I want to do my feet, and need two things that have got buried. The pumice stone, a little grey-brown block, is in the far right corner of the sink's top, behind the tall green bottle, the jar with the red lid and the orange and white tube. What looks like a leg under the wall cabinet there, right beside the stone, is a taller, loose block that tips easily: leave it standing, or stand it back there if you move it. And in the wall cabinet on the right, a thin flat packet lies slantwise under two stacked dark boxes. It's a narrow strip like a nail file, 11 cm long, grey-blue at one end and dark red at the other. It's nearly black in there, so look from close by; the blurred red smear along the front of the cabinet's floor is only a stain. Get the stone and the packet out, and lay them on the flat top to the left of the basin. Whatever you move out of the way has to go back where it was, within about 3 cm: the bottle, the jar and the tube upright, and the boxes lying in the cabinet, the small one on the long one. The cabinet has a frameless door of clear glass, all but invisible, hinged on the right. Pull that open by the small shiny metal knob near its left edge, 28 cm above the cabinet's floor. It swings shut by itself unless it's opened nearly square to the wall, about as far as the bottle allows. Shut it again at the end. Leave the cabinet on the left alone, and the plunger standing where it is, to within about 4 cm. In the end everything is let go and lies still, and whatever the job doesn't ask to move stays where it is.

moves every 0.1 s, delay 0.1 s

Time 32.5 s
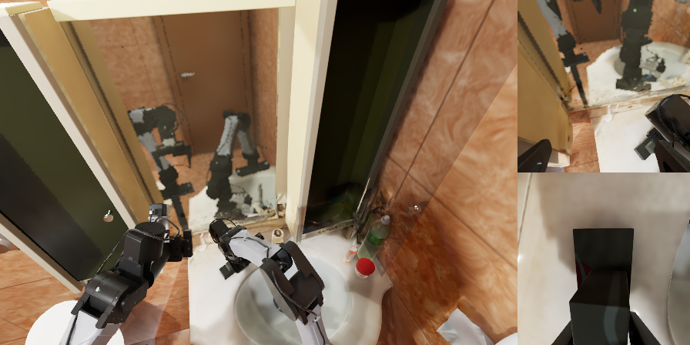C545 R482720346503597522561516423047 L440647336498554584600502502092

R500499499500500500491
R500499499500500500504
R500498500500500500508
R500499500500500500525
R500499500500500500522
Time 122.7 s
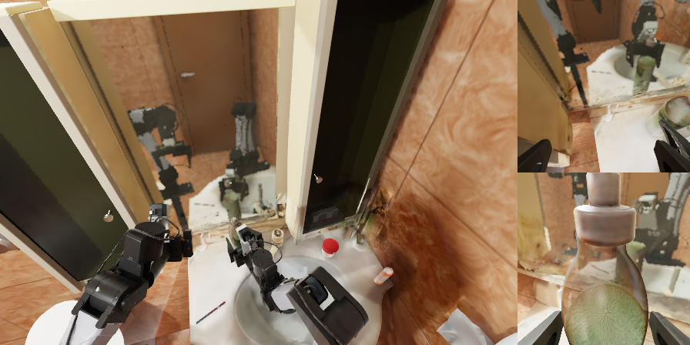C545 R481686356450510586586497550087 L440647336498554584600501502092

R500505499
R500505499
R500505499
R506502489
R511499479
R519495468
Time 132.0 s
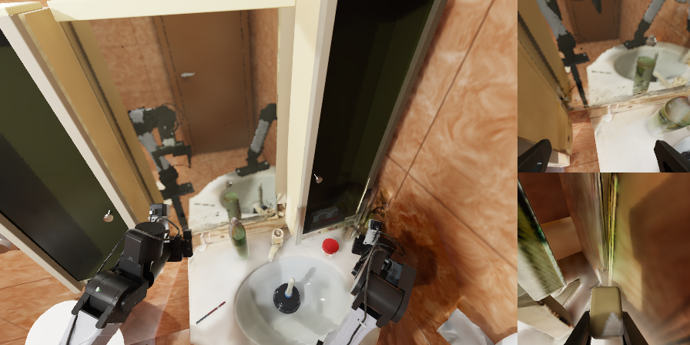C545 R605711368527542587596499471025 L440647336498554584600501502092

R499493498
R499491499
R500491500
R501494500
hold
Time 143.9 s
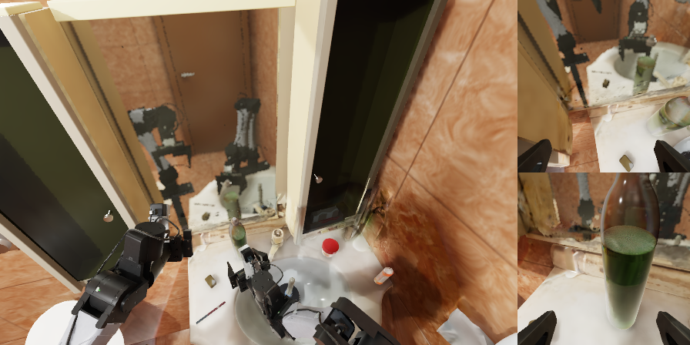C545 R485692339453524585587500548090 L440647336498554584600501502092

R508477507509501503500
R508478506508501503500
R508480506508501503500
R507481505507501503500
R505483503507500502500
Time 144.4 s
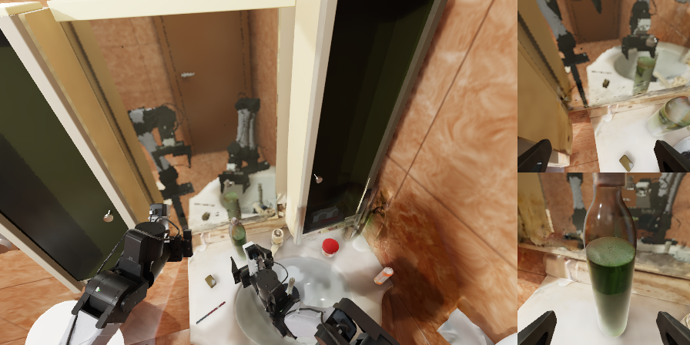C545 R488690341455520587589500546090 L440647336498554584600501502092

R503484502506499502500
R502485501506499501500
R502485501506499501500
R502486501506500501500
R502486501505500501500
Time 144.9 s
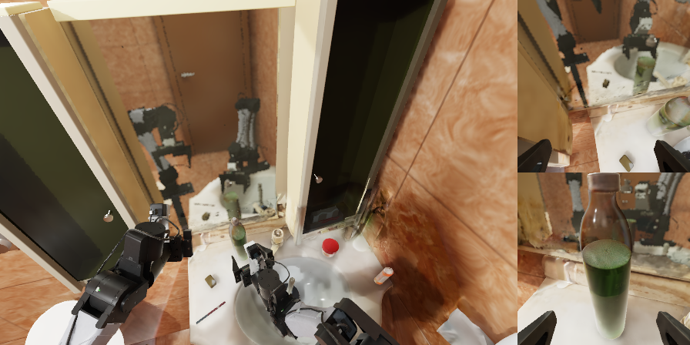C545 R489689342455518587589500546090 L440647336498554584600501502092

R501487501505500501500
R501491501503500501500
R500497501
hold
hold
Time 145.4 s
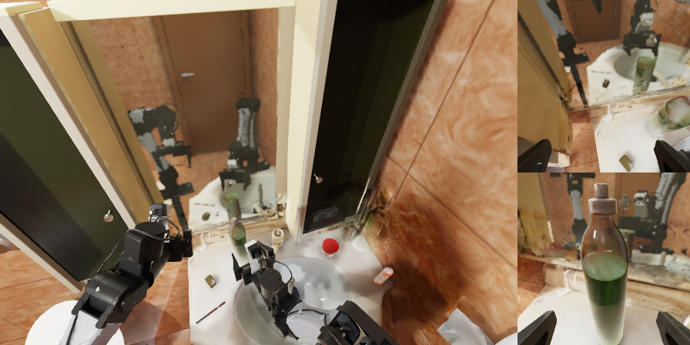C545 R489685342455514588589499546090 L440647336498554584600501502092

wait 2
R496502508
R492502516
R486503528
R481498537
R480493537503499502500
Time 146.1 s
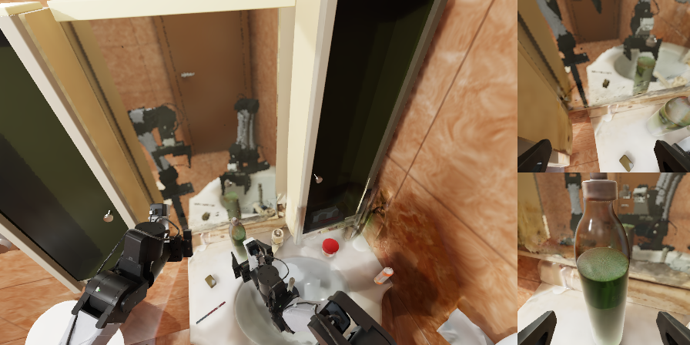C545 R486689348455517588589499545090 L440647336498554584600501502092

R481493534503499502500
R484495527
R486496523
R490497516501499501493
R493497511501499500493
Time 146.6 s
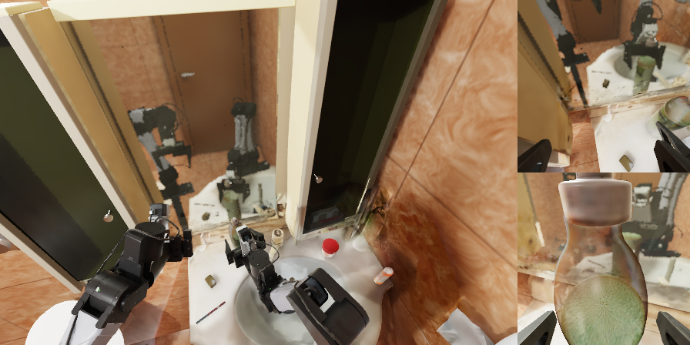C545 R481688357455515588589499546088 L440647336498554584600501502092

R495498507501499500486
R496499505501500500486
R496499505500500500486
R496499505500500500486
R497500504500500500486
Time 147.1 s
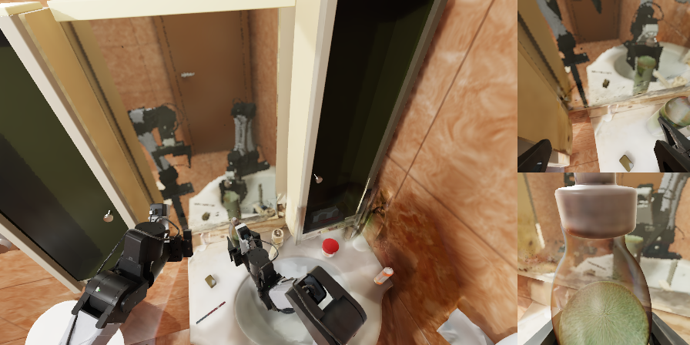C545 R481687358454514588589499546063 L440647336498554584600501502092

R498502502500500500486
R500503500499500500486
R500503499499500500486
R500498498499500500493
R500494498499500500493
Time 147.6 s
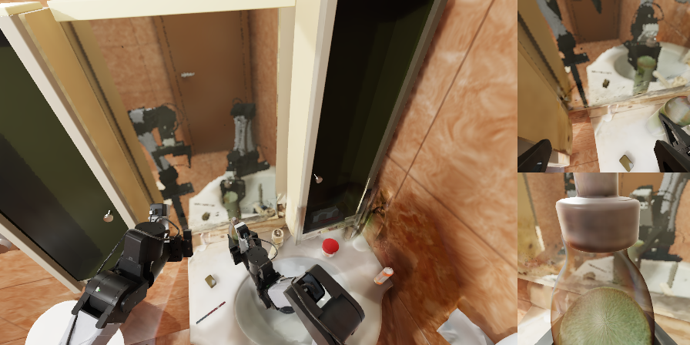C545 R480687359454513588589499546056 L440647336498554584600501502092

R501479498499500500493
R501464497
R501465497
R500466498503500502490
R499467501506500504490
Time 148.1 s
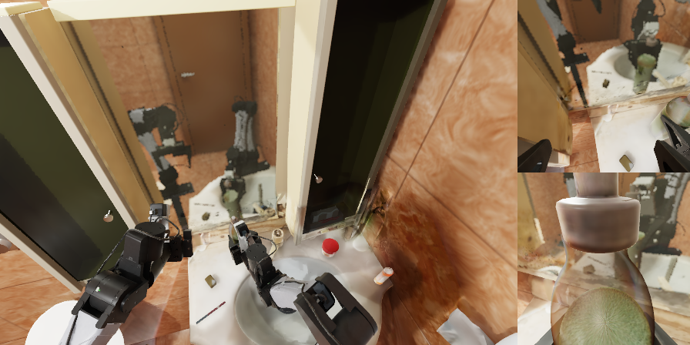C545 R481687357455523586588497547056 L440647336498554584600501502092

R498465502508501506490
R499465502508501506490
R499465502508501506490
R499465503508501506490
R498468503508501506490
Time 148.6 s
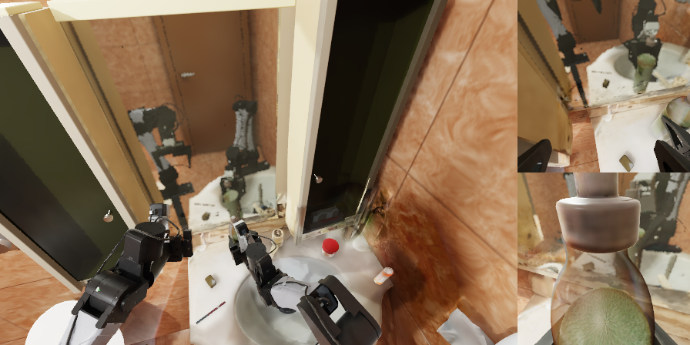C545 R481684357455522586588498547056 L440647336498554584600501502092

R499476503507501505490
R500488502504500503490
R500494501503500502490
R500496500
R499496500
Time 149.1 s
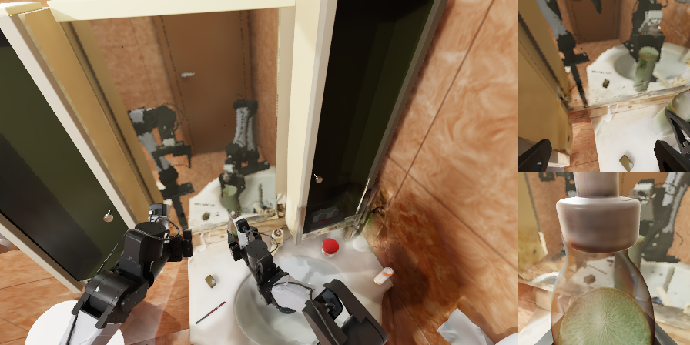C545 R480679358454516587588499547056 L440647336498554584600501502092

hold
hold
R501504499
R501505499
R500506499
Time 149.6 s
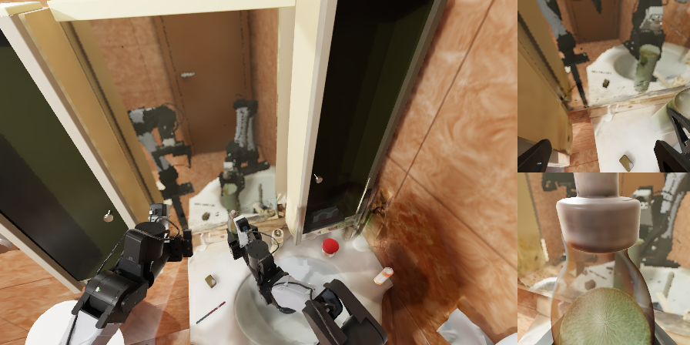C545 R480677358454513588588499547056 L440647336498554584600501502092

R500506499
R501506499
R512501494498505499490
R523496488498509499490
R535490482498514499490
R543488480498517499490
R545490480497519499490
R546499481494519498490
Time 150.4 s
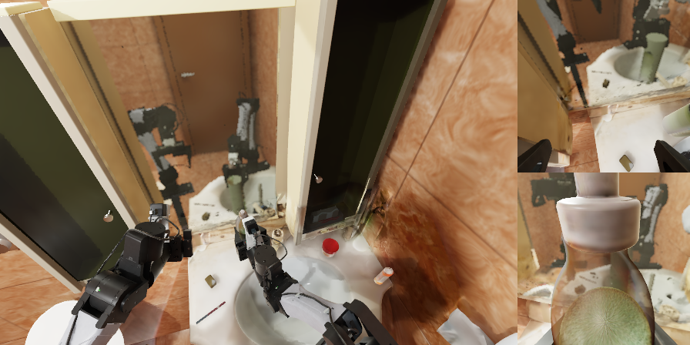C545 R491667353465507594594500535056 L440647336498554584600501502092

R546506482492520497490
R547510482491520496490
R536516487490516496490
R538517488490516496490
R542517488490517496490
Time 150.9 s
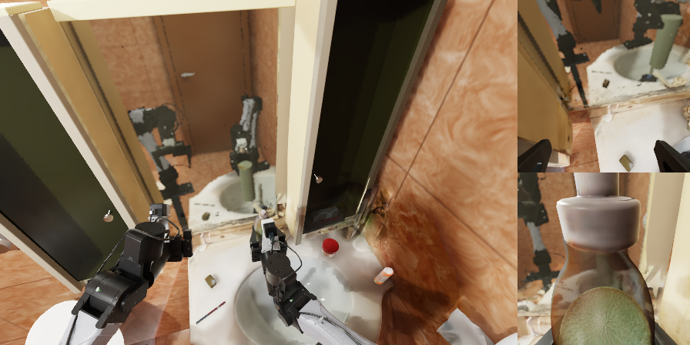C545 R505661348484506599599501516056 L440647336498554584600501502092

R548514486491519496490
R540514489492516496490
R542516491491516496490
R543520492490517496490
R550519491490519496490
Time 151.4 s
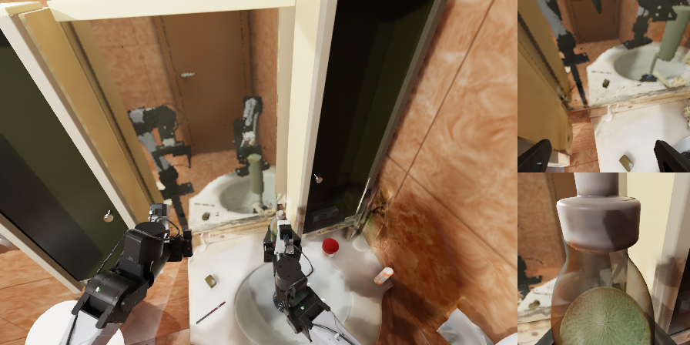C545 R519658345501507600600501499056 L440647336498554584600501502092

R539518492491515497490
R539519492492515497490
R541521493491515497490
R549521493491518497490
R538521494491514498490
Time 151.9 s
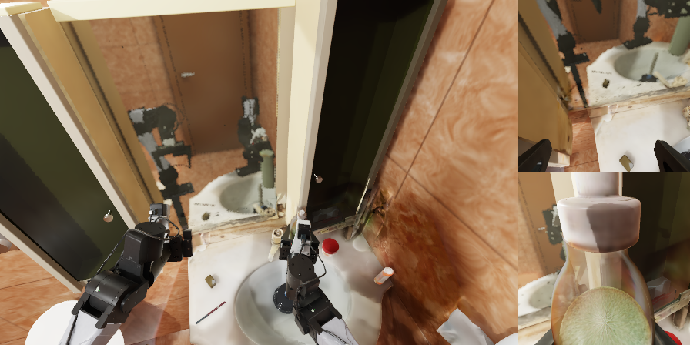C545 R536657344521507598598501479056 L440647336498554584600501502092

R537522495492514498490
R538524496491514498490
R546524497492516499490
R535521498492512499490
R532522500493511499490
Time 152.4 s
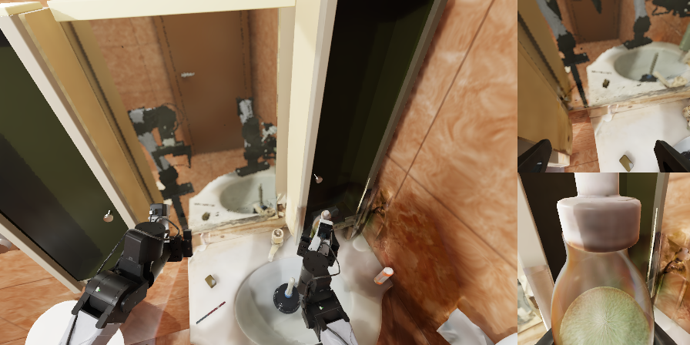C545 R553658344542508590591500458056 L440647336498554584600501502092

R533522503493511500490
R540522505494513500490
R531518503495510500490
R528515505497509500490
R531513506498509500490
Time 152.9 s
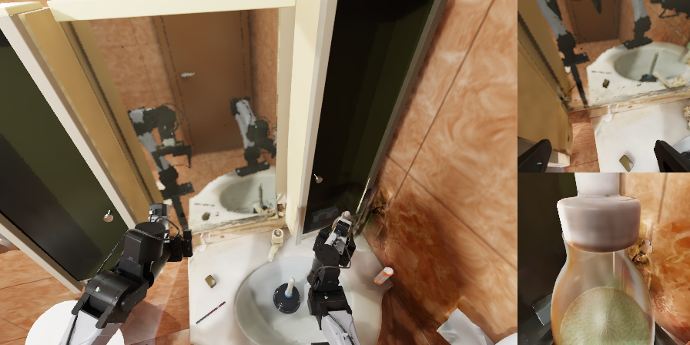C545 R566663345556511582582498443056 L440647336498554584600501502092

R539515508497512500490
R531513505497509500490
R529509507498509500490
R532505509500511500490
R541506511501514499490
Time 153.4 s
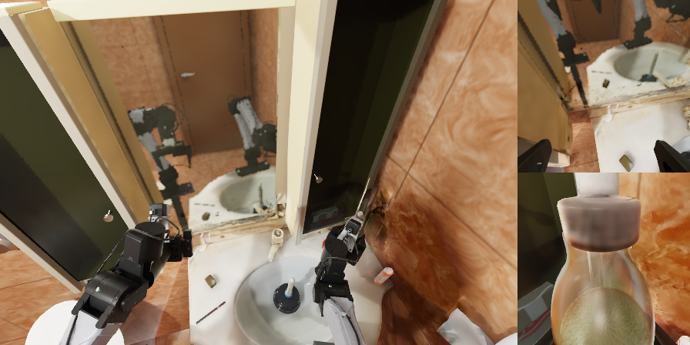C545 R580669347568514572573496432056 L440647336498554584600501502092

R532501509501511499490
R532497509503511499490
R536496510504513498490
R544501511503517498490
R535502507502514498490
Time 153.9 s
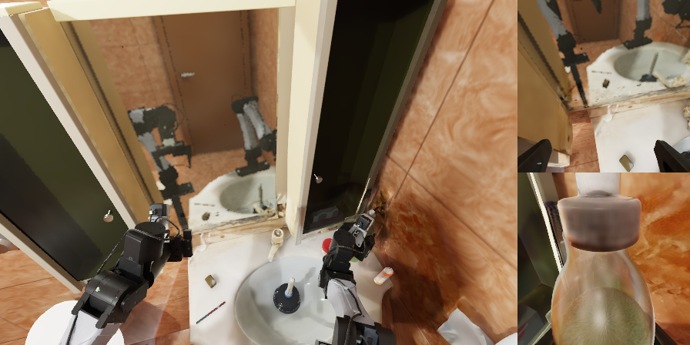C545 R593674352577515562563496422056 L440647336498554584600501502092

R531507504502514498490
R529508504502513498490
R531511506502513499490
R529511503501512499490
R520505500502509499490
